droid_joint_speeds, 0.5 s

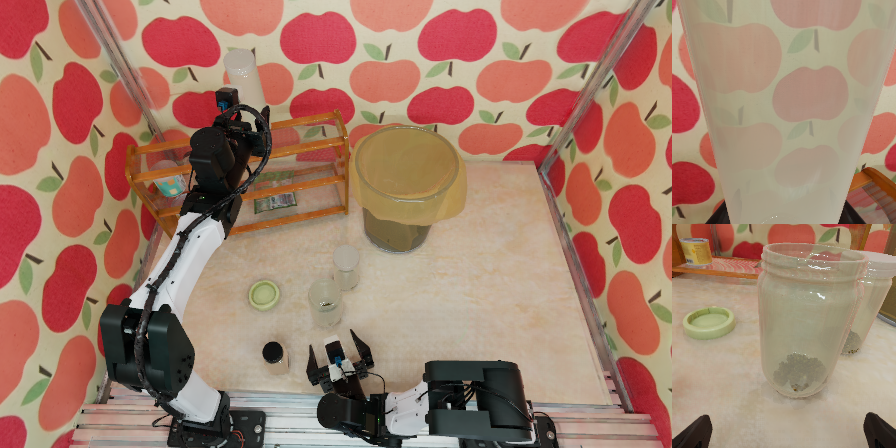R joints 88 115 39 43 65 26, 168 63 60, 92 32 -21, 34 -94 8, 95. L joints -8 94 84 14 2 1, 527 224 413, 98 -18 7, -18 -98 -2, 54. Camera -97 33 919, 57 3 -82, 2 -100 -2

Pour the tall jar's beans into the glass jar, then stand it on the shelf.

[0.03, 0.32, 0.09, 0.51, 0.22, -0.19, 0.00, 0.00, 0.00, 0.01, -0.01, 0.00, 0.01, 0.61]
